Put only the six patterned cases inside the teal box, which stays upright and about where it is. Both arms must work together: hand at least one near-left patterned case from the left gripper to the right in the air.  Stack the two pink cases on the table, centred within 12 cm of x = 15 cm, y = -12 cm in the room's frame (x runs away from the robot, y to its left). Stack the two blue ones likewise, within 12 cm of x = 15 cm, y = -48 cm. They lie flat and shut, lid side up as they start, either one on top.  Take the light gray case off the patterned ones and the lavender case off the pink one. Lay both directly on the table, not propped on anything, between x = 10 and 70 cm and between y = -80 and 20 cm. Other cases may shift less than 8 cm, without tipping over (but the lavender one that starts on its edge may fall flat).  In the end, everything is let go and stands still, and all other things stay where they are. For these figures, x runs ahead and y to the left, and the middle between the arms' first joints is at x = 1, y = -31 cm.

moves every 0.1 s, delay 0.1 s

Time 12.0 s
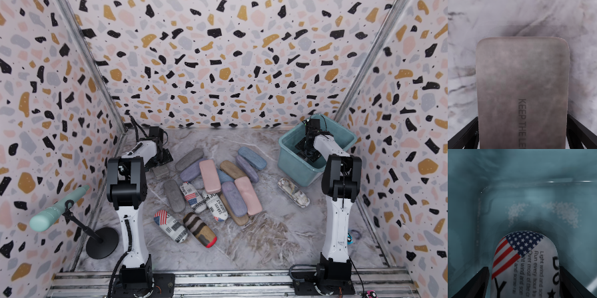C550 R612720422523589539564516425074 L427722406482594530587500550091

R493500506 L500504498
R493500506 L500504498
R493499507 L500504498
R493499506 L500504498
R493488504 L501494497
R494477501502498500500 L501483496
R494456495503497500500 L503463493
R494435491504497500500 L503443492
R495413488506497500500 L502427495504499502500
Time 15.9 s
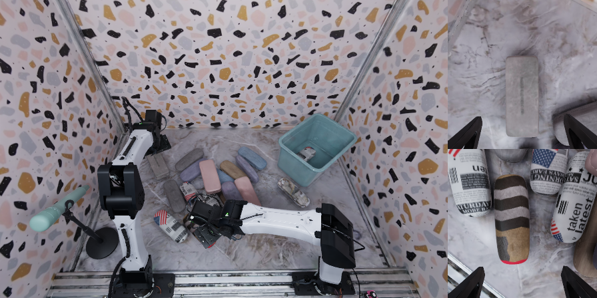C550 R492702320477594526572499569083 L428695405478590538587501549091

R483518504501495503500 L499498500
R489508503501496503500 L499498500
R492502501500497502500
R494500500500497501500
R496500499
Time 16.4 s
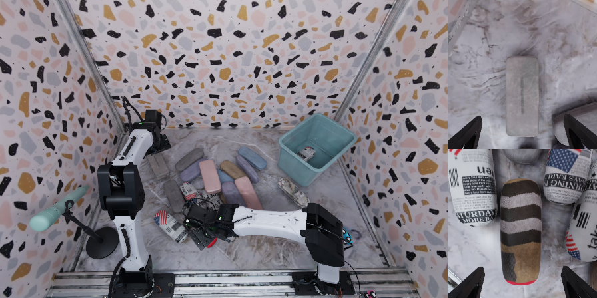C550 R489706321475593526571499571083 L428694405477590537587501550091

R496500499
R496499499
R496499499
R496499499
R496499499
R496499499
R496499499
R496498499
R496497500
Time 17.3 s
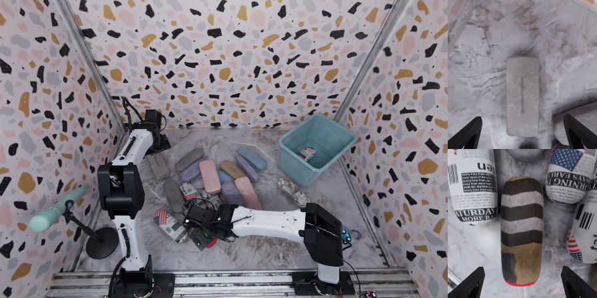C550 R489707321475593525569499572083 L428694405477590537587501550091

R496496500
R496496500
R497497500
R498498500
R498498500
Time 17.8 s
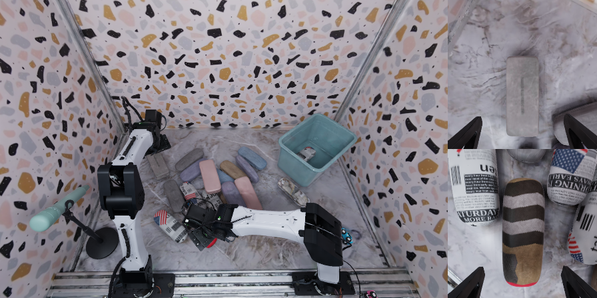C550 R488707321474593525569499572083 L428694405477590537587501550091

R498498500
R499498500
R499498500
R499498500
R499498500
R499498500
R499498500
R497504502
R495510505501501502500
R493519507
R493526509
R495532509500501500500
R496533508
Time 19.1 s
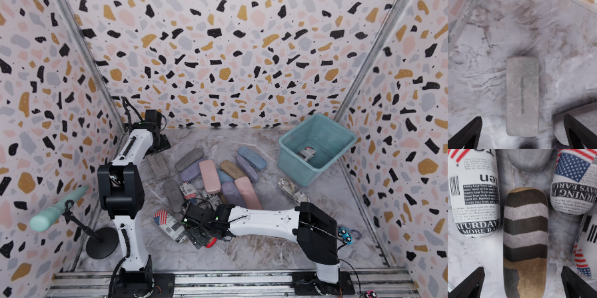C550 R485712324472592527570501572083 L428694405477590537587501550091

R496529506
R496524505
R498519503
R500516502
R502512501
